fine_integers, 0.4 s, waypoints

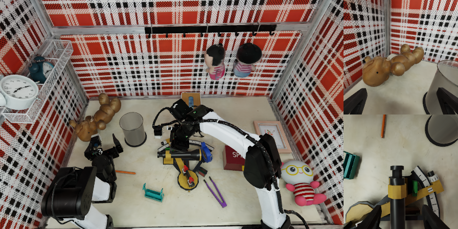R 327 52 145, 1 44 -90, 100 -4 -1, 56. L 357 357 153, 94 33 -5, 33 -94 8, 93. Camera -124 52 898, 64 0 -77, -1 -100 -1
32742,5226,14492,-20062,-19296,-4521,5638,35713,35695,15314,-21105,-4356,-20364,9338

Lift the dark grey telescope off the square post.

32608,5155,13759,-20097,-19370,-4227,5774,35712,35696,15316,-21105,-4356,-20366,9336
